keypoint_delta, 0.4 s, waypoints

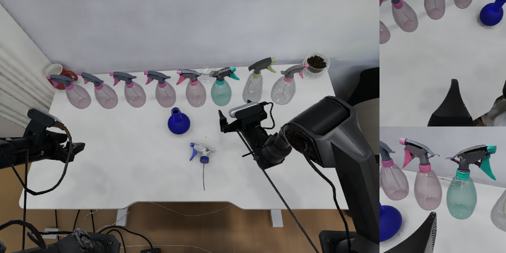R 84 697 429, -31 33 89, 95 1 33, 97. L -380 578 274, 27 82 50, 89 -1 -46, 54. Camera 850, -8 88 47, 100 10 0

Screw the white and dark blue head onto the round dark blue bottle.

R345527477486490491490489506 L500499500504500498496499502
